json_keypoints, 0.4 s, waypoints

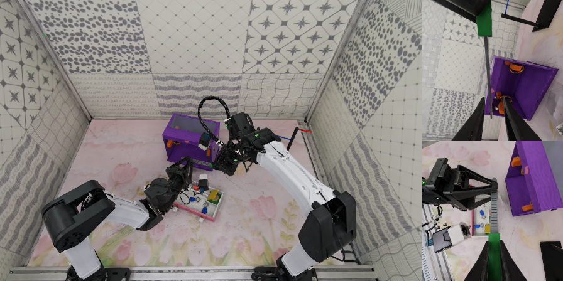R 311 -82 223, 21 50 -84, 91 -42 -2, 17. L 350 19 182, 91 -41 -1, -10 -19 -98, 31. Camera -117 -56 884, 63 -1 -78, -1 -100 1
{"right": {"points": [285.3, -142.4, 323.1, 294.2, -74.3, 222.9, 327.9, -90.1, 222.1]}, "left": {"points": [240.4, 68.8, 183.2, 347.2, 14.5, 157.1, 352.1, 23.9, 206.7]}}

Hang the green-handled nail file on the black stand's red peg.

{"right": {"points": [285.3, -142.4, 323.2, 302.0, -78.0, 222.8, 320.1, -86.4, 222.3]}, "left": {"points": [242.1, 68.1, 185.2, 349.2, 13.3, 161.6, 353.4, 23.4, 210.8]}}
